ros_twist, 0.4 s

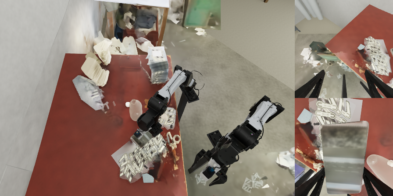R 410 24 144, 21 8 -97, 40 -92 1, 86. L 279 333 278, 65 24 -72, 34 -94 -1, 94. Camera 535 353 1079, -18 -49 -85, -94 35 0

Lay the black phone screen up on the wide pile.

right_twist: {linear: {x: 0.075, y: 0.063, z: -0.211}, angular: {x: 0.11, y: 0.18, z: 0.21}}
right_gripper: {position: 0.075}
left_twist: {linear: {x: 0.000, y: 0.000, z: 0.000}, angular: {x: 0.00, y: 0.00, z: 0.00}}
left_gripper: {position: 0.094}
